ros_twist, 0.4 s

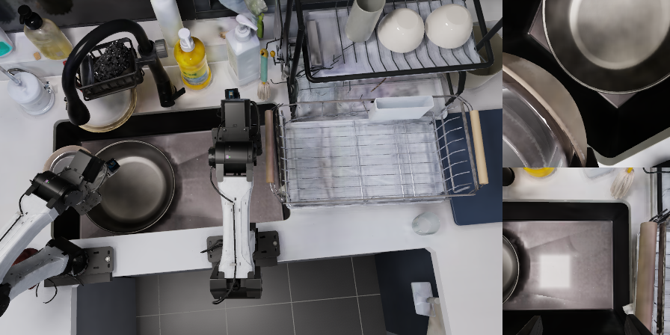R 234 -245 459, 46 -1 -89, -1 -100 0, 61. L 176 172 308, 25 19 -95, -77 -55 -32, 3. Camera -105 -261 1447, 26 -1 -97, -9 -100 -2

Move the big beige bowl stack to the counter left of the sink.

right_twist: {linear: {x: 0.000, y: 0.000, z: 0.000}, angular: {x: 0.00, y: 0.00, z: 0.00}}
right_gripper: {position: 0.060}
left_twist: {linear: {x: 0.045, y: 0.190, z: 0.013}, angular: {x: 0.02, y: -0.09, z: 0.66}}
left_gripper: {position: 0.000}
